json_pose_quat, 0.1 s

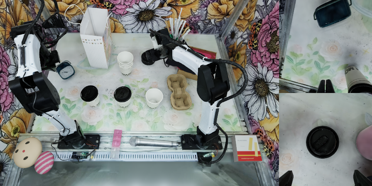R 468 -79 122, 55 23 -81, 40 -92 1, 88. L 304 421 200, 8 3 -100, 37 -93 0, 5. Camera -183 24 889, 46 -2 -89, 0 -100 2
{"right": {"position": [0.468, -0.079, 0.122], "rotation": [0.057, -0.930, -0.198, -0.306], "gripper": 0.088}, "left": {"position": [0.304, 0.421, 0.200], "rotation": [0.007, -0.982, -0.186, -0.041], "gripper": 0.005}}

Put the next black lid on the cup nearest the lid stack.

{"right": {"position": [0.484, -0.069, 0.111], "rotation": [0.071, -0.921, -0.210, -0.320]}}
